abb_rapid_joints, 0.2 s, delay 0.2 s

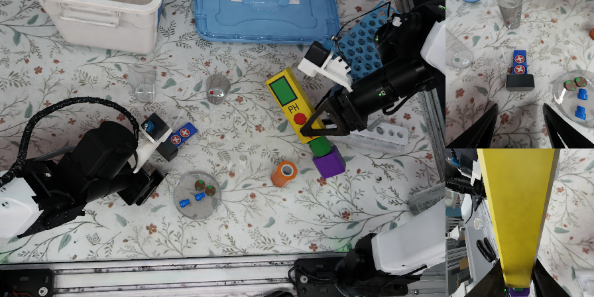R joints -7 99 69 -80 -41 -60, 248 -222 126, -18 68 -71, 67 -45 -60, 35. L joints -50 84 26 9 -1 -3, 216 55 28, 44 -49 -75, -73 -68 2, 68. Camera -1 3 694, 34 -12 -93, -4 -99 11
T_ROB_R: MoveAbsJ [-6.6,98.7,69.2,-79.7,-40.7,-60.2], vmax, fine, tool0;
T_ROB_R: g_MoveTo 34.9;
T_ROB_L: MoveAbsJ [-50.1,84.4,25.6,9.2,-1.4,-2.7], vmax, fine, tool0;
T_ROB_L: g_MoveTo 67.9;

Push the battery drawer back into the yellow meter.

T_ROB_R: g_MoveTo 0.0;
T_ROB_L: MoveAbsJ [-50.0,84.4,26.7,11.4,-2.0,-2.0], vmax, fine, tool0;
T_ROB_L: g_MoveTo 68.3;
